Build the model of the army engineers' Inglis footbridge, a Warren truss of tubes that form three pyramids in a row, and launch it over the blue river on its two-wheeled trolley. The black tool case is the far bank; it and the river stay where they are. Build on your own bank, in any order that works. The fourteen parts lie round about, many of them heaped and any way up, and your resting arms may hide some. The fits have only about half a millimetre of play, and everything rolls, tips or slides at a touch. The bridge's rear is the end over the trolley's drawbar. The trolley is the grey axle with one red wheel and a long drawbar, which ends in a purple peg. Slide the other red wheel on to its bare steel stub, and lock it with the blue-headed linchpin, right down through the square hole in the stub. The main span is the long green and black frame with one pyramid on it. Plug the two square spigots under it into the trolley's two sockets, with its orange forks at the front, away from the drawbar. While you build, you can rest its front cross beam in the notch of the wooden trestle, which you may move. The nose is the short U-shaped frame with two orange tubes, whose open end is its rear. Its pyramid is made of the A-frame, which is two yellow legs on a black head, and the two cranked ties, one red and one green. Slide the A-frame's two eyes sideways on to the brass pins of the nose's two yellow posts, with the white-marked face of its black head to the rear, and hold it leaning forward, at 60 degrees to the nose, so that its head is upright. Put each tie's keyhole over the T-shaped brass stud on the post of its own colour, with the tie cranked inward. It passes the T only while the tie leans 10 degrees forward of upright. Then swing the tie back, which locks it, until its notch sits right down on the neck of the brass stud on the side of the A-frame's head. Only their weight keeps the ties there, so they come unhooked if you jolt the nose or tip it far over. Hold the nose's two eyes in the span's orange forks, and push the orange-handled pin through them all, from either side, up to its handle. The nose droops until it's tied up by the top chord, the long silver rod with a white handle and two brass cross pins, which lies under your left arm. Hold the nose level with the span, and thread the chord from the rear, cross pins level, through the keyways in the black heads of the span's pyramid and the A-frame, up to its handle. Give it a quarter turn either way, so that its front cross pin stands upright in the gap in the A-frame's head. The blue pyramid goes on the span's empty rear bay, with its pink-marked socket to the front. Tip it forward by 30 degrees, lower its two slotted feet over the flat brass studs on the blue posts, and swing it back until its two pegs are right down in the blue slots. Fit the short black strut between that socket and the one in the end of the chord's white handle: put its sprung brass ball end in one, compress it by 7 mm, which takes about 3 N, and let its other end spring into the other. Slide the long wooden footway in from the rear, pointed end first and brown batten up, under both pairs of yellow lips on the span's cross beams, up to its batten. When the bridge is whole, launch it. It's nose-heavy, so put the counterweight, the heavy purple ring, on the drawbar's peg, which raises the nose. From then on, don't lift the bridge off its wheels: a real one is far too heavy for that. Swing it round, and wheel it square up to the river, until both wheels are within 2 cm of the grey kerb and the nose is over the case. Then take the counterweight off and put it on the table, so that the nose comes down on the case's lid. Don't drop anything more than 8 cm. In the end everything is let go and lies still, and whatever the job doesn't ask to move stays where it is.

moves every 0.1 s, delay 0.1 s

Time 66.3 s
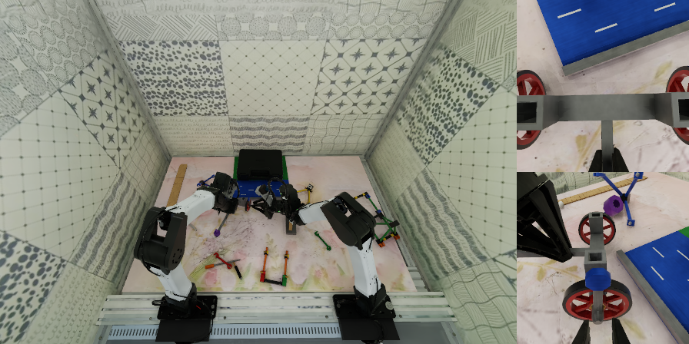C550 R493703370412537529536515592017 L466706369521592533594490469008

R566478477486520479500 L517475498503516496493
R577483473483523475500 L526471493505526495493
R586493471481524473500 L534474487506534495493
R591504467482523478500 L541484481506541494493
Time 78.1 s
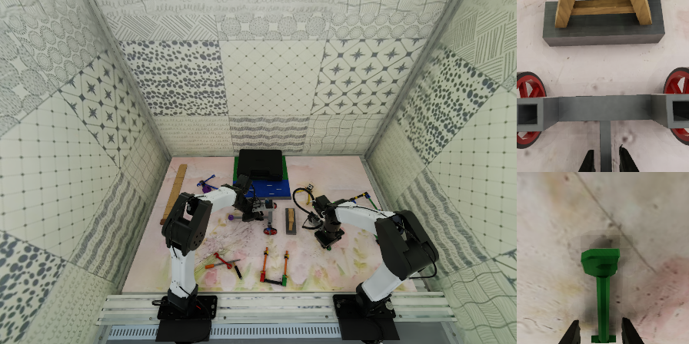C550 R568718330507599489585500552031 L501712358560580497494500400019

hold
hold
hold
R500500500500500500469
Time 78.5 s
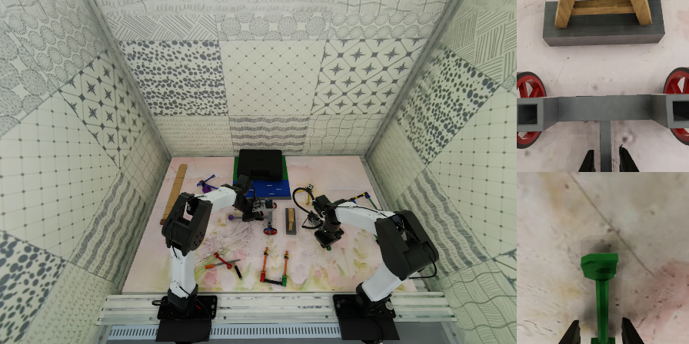C550 R567718330506599489585500552031 L501712358560580497494500400019

R500500500500500500469
R500500500500500500487
R500500500500500500495
R500500500500500500495
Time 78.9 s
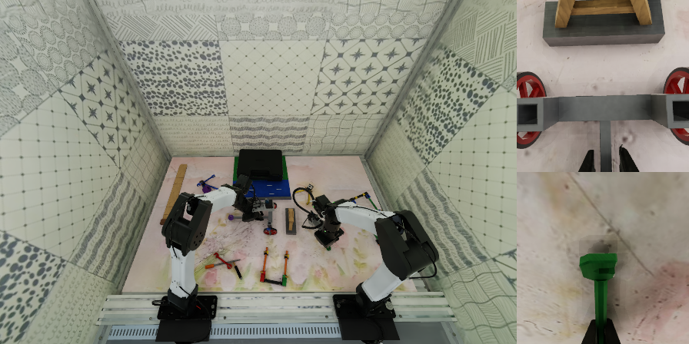C550 R567718330506599489585500552006 L501712358560580497494500400019

R500500500500500500495
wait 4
R501490503501500500495
R502480506502501501495
R504474508503512502495
R505468511504522503495
R507473511504534503495
R508479509503540502495
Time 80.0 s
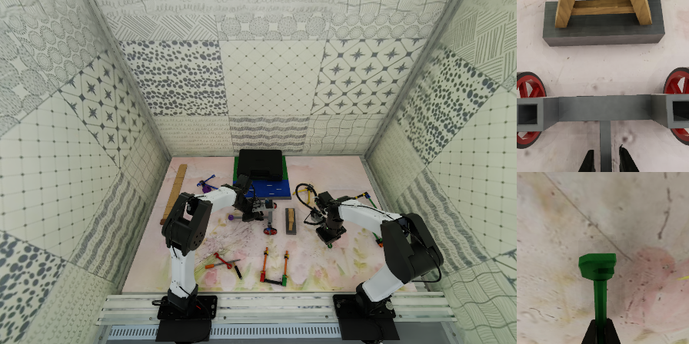C550 R569713333504600491592499539006 L501712358560580497494500400019

R508486507502544501495
R507488509503546501495
R507489511504548501495
R506489513505548502495
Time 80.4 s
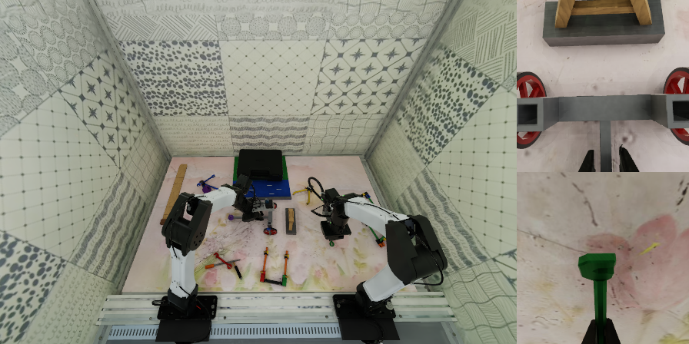C550 R572712333502599490600498497006 L501712358560580497494500400019

R506489514505548502495
R506489516505549502495
R506489518506549502495
R506488519506550502495
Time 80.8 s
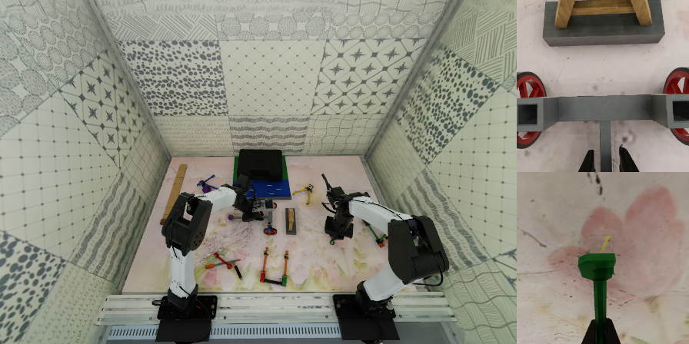C550 R575711335498600491588497453006 L501712358560580497494500400019

R507488520506550502495
R507488521506550503495
R508489521506550503495
R509490521506550503495
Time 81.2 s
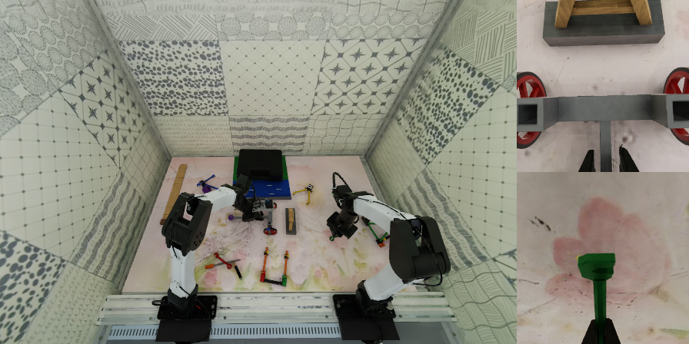C550 R577711337494600494557498418006 L501712358560580497494500400019

R509492522505549503495
R510493523505547503495
R509499521505537503495
R507506519504527502495
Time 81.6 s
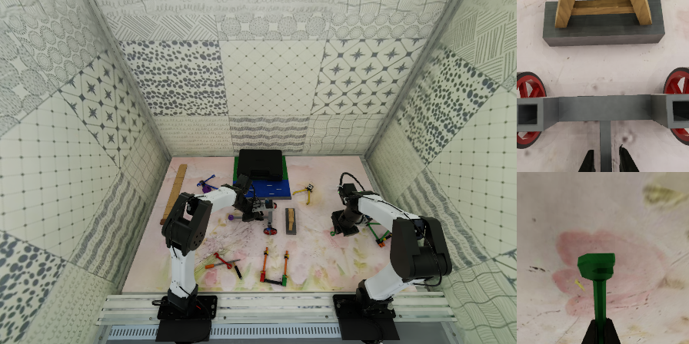C550 R580711341492600499516501401006 L501712358560580497494500400019

R504510515503516501495
R502512509501509501495
R502509505501505501495
R502505504501504501495
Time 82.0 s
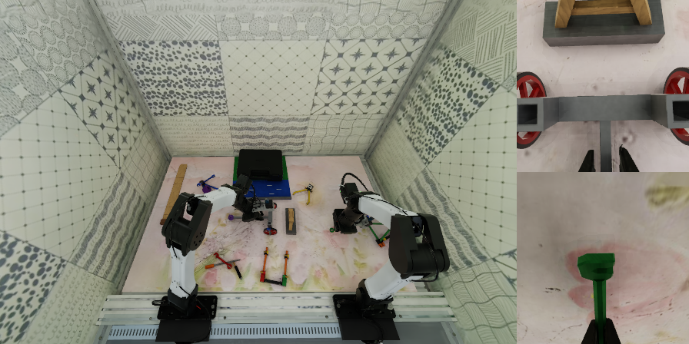C550 R580713344491600502504503400007 L501712358560580497494500400019

R503502503
R503501502
R503501501
R503501501
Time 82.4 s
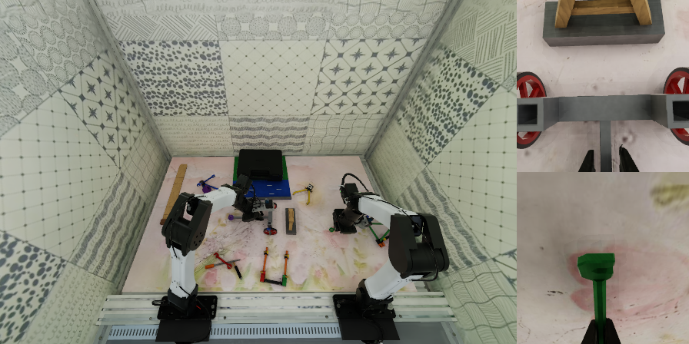C550 R580714345490599503503504400007 L501712358560580497494500400019

R502501501
hold
hold
hold
